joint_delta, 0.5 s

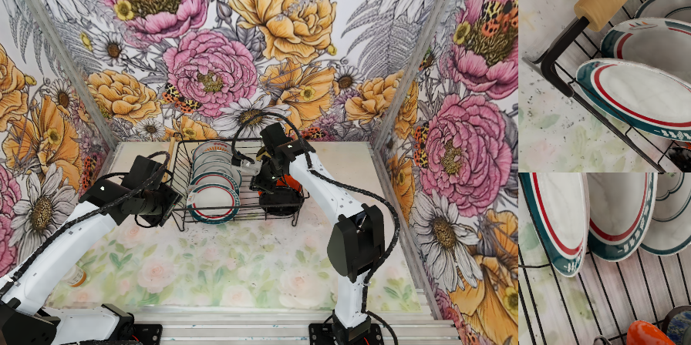R joints 27 109 106 -60 -19 -47, 389 -53 197, 24 48 -85, 96 -24 14, 35. L joints -26 75 75 -59 -4 -78, 294 175 219, 49 -17 -86, 67 -56 49, 49. Camera -128 -66 882, 63 0 -77, 0 -100 0

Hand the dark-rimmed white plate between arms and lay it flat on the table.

R508515470611426573501 L589289282803734959501
